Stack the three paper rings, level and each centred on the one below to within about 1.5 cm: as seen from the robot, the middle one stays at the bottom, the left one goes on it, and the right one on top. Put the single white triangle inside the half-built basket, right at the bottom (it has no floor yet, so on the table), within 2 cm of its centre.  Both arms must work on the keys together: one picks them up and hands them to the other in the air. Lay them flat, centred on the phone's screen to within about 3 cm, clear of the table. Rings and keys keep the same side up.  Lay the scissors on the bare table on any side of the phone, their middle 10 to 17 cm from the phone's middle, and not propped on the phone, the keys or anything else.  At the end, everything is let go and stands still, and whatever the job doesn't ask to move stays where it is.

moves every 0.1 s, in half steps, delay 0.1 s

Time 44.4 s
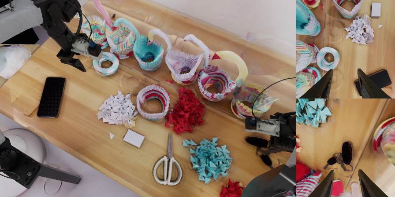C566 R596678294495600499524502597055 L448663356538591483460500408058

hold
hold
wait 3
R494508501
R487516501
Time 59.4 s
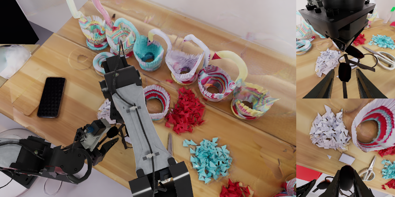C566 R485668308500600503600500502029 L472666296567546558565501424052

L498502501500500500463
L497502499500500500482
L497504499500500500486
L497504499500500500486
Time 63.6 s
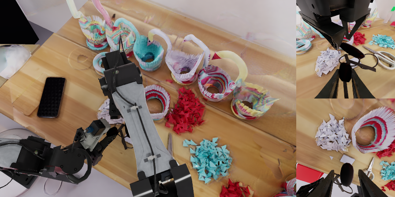C566 R486663312498600509600502502055 L472667297567546558565501424029

R566476537518502500500 L468478473
R571482515519502498500 L445466482
R569482492518502496500 L429464500498498492490
R559478479514500496500 L431480513499496494490
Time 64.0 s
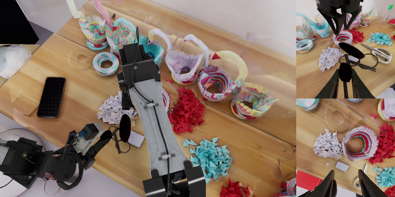C566 R495662318497598519600503499055 L465661294569546556563500423029

R549480468515502495500 L429508533
R545492459515502495500 L433526551501500506490
R543498451511502495500 L434534557502502510490
R539502446511502495500 L439536553501508513490
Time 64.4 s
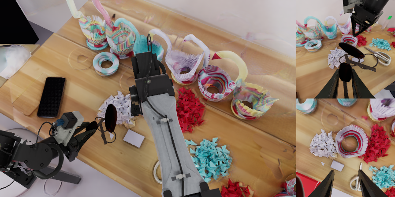C566 R500661313497596526600503499055 L455657302568542560567496426029

R535506444511504495500 L441542548502512514490
R531508444508504494500 L444542542501516515490
R529508444510504493500 L446544536501518515490
R527510443511504495500 L447544534500522513490
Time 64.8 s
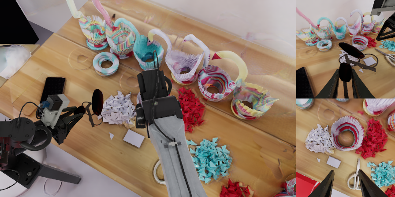C566 R504662306498595532600503498055 L444658313566542562570496429029

R527510443511506495500 L455544526500524513490
R526510442511506495500 L457544520497526512490
R526512442511506495500 L457544516496530511490
R524514442509506496500 L461540512497530508490
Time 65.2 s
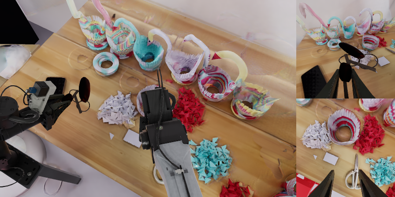C566 R506663298499592538600502498055 L432659325562543566573499431029

R524516442509508496500 L465538505496534506490
R523518441509508496500 L464538504495536504490
R522518443509508496500 L466538503495534503490
R520516444511508495500 L470536501496536500490
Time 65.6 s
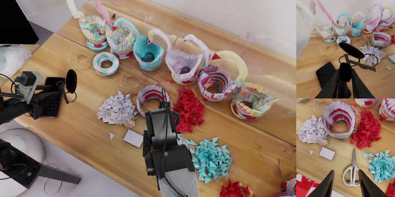C566 R509665289501590543600501496055 L420663332560547564573501431029

R519518442512508497500 L469526504500536496490
R519520442509508496500 L471514509506534493490
R519522442509508496500 L471506514514532491490
R519524442509508496500 L468508517516530492490
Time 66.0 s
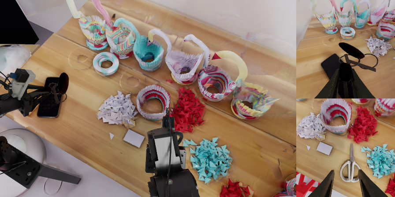C566 R511666282502587549600500494055 L410671336563552558569496428029

R520524444509508496500 L467514515517526494490
R519528451510508498500 L475522512519524493490
R517532457508508498500 L482526508520520495490
R516536459505506497500 L489528505517518494490
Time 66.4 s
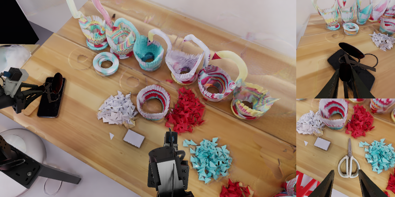C566 R513669274504584554600501493055 L402678339566552555566496425029

R514532465505506497500 L494522501514514491490
R512526474503506496500 L500510500512512492490
R510526480501506497500 L505508497511510490490
R508528485 L509508496509510491490
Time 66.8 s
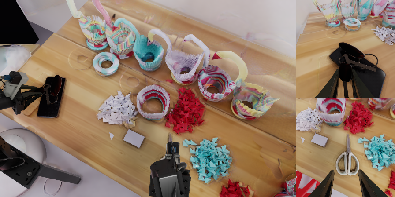C566 R514671271504583556600500492055 L399682340567551554563500423029

R508530485 L512510492506508489490
R509526487 L514510491504506489490
R509526487 L515510489503506488490
R508528485 L517512483500506487490
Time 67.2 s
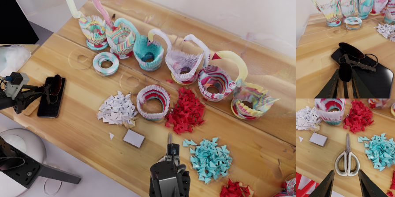C566 R514673271504582557600500492055 L399685342567550555563502422029

R508528485 L519514480499506487490
R508524485 L518510478500506487490
R507520488 L519506475498504486490
R507518488 L520506473498504486490
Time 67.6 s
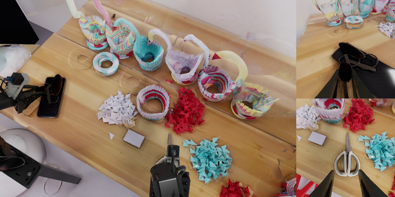C566 R514675270504582557600500492055 L398686343567549555562503422029

R508518489 L519504474496504486490
R507518488 L520504473496504486490
R507518488 L520504473496504486490
R507512490 L520504473494504487490
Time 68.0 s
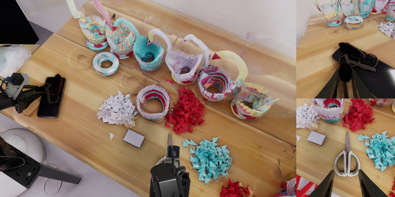C566 R514676270505583556600500491055 L399686343567549556562504422029

R505504496 L516502477495504489490
L511500486498502492490
L507500492
L503500496
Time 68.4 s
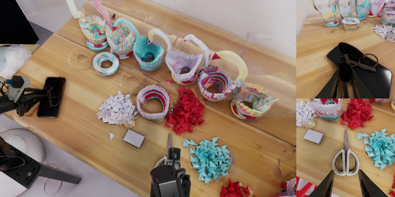C566 R515677269506583556599499490055 L401687340571546554561499421029

hold
hold
hold
L499500503500500500522
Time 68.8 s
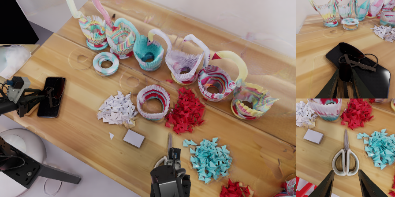C566 R515677269506583556599499490055 L401687339571546554561498421029

L499500503500500500522
L499500503501500502516
hold
hold
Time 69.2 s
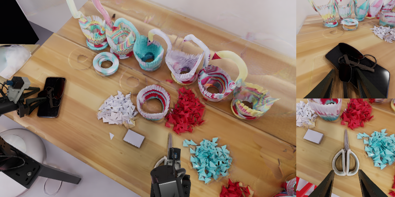C566 R515677269506583556599499490055 L401687339571545553561498421050

hold
L498492505
L499482507
L499468512
L498456519
L493444523
L491438519
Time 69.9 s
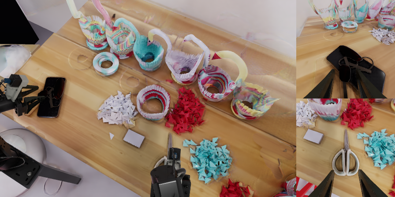C566 R515677269506583556599499490055 L401681339572545553561497421050

L480420509
L471404500504500505500
L467404505512500507500
L469410510520504510500
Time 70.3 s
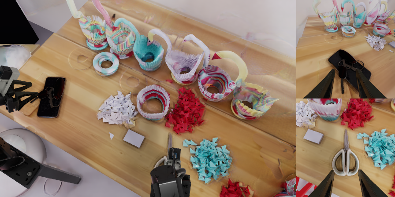C566 R515677269506583556599499490055 L399671338572547551562489422050

L482442508519504509500
L489466510517504508500
L496482506511504506500
L496484506508502503500
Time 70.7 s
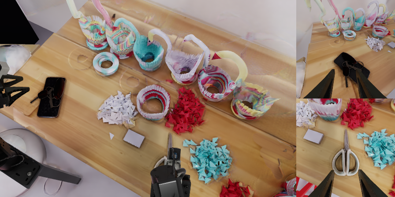C566 R515677269506583556599499490055 L397664338571547552561496421050

L496484506508500503500
L496484506505500502500
L497486504
L497490504
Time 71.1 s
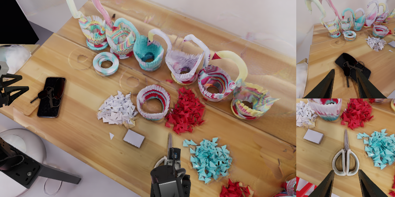C566 R515677269506583556599499490055 L396663339571546553561498421050

L499496503
hold
hold
hold
R500510504500500500487
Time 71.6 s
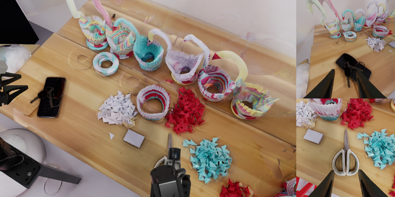C566 R515677269506583556599499490055 L396662339571546554561499421050

R501520511500500500487
R501538513497500499494
R505552511495500498500
R506544504492498497500
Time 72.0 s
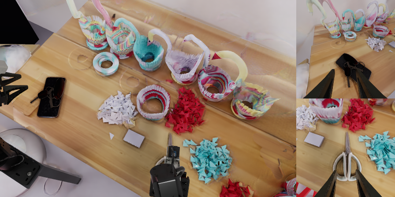C566 R514680272506581559599501490043 L396662339571546554561499421050

R504538500492498497500
R504532505
R506534504
R506534499493500499500
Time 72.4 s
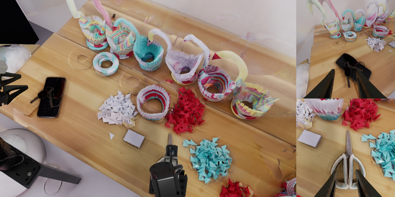C566 R514685273506581559600500491043 L396662339571546554561499421050

R505526497493500499500
R506524499493500499500
R505524502
R504526500
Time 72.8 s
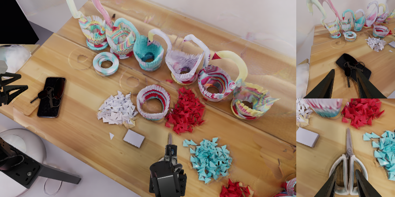C566 R514687274506581558600500490043 L396662339571546554561499421050

R505526497
R507520497
R506514495
R505510496
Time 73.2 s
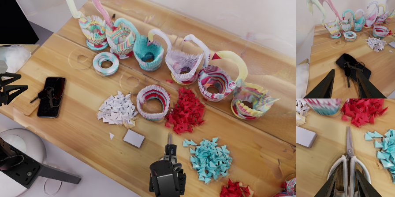C566 R514689274506582557600500490043 L396662339571546554561499421050

R505510497
R505510497
R505510497
R504506498
R502504499
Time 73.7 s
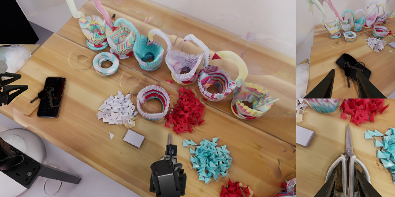C566 R515690274506582556600499490043 L396662339571546554561499421050

hold
hold
hold
hold
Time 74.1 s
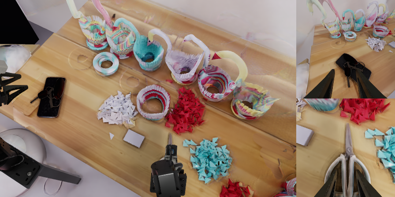C566 R515691274506583556600499491043 L396662339571546554561499421050

R500498500502500499495
R500500500503500501495
R500500500500500500490
R501502497500500500490
R501502497500500500490
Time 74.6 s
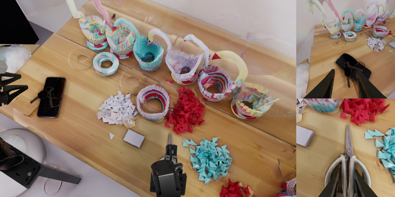C566 R515690274506582556600499491030 L396662339571546554561499421050

R501502497500500500490
R500502500500500500490
R500502500500500500490
R500502500500500500495
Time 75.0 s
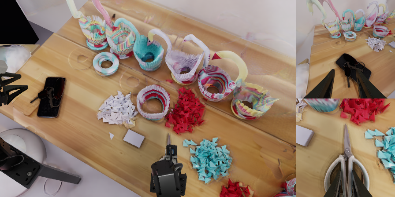C566 R515691274506582556600499491024 L396662339571546554561499421050

R500502500500500500495
R500474500500500500495
R501448502500500500505
R493404514
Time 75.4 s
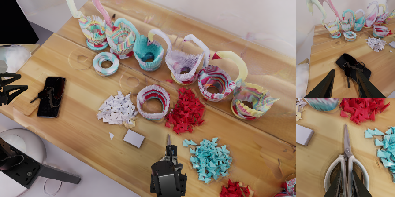C566 R516690271507585552600498491024 L396662339571546554561499421050

R487364537510500502500
R460362565520496504500
R439384573522492505500
R434418557515490504500
